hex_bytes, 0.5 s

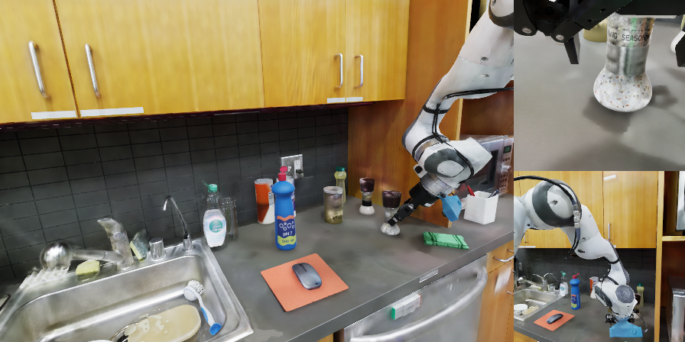R 457 391 827, -46 78 43, 68 0 73, 87. Camera 441, -2 21 98, 100 8 0

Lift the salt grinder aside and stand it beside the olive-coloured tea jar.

7FC8068077FA7F77FD75D
